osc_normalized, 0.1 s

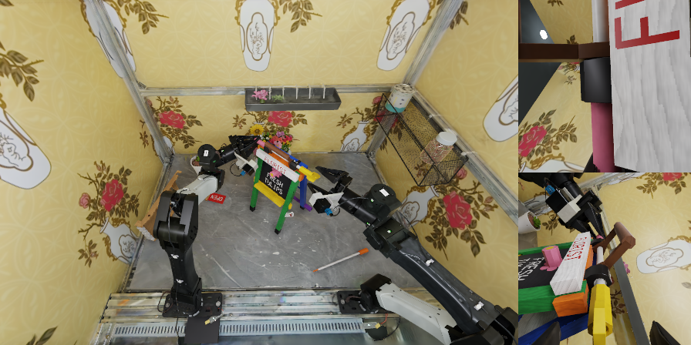R 274 -108 374, 71 71 4, 22 -27 94, 66. L 459 71 373, 32 -91 27, 26 -19 -95, 16. Camera -140 64 889, 65 0 -76, -1 -100 -1

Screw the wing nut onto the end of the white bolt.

[0.000, 0.000, -0.002, 0.000, 0.000, 0.000, -0.42, 0.000, 0.000, 0.000, 0.000, 0.000, 0.000, 0.70]
